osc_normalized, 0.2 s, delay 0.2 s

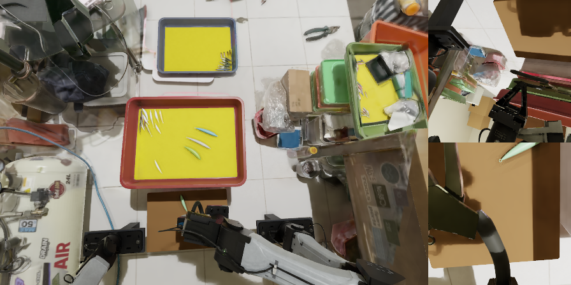R 75 -42 264, -2 14 -99, 99 -10 -4, 10. L -128 9 367, 60 -42 -68, 31 90 -29, 91. Camera 218 -35 912, 17 -4 -98, -5 -100 3

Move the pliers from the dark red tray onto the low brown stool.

[-0.018, 0.007, -0.170, -0.002, -0.001, 0.005, 0.94, 0.000, 0.000, 0.000, 0.000, 0.000, 0.000, -0.99]
